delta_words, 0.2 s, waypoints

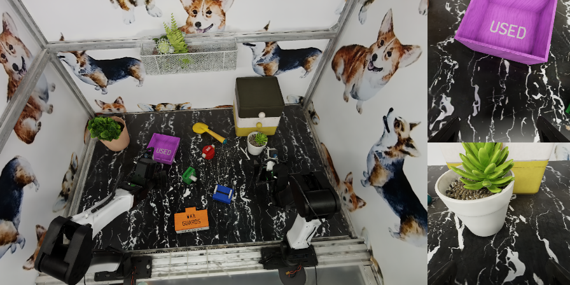R 228 912 512, -9 40 91, 100 2 9, 93. L -265 880 428, -4 77 64, 100 1 5, 83. Camera 954, -1 83 56, 100 1 0

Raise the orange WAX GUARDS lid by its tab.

R left 20 up 14 away 17 tipaway 7 ccw 4 L right 36 up 6 near 50 tipnear 20 ccw 4 close 5
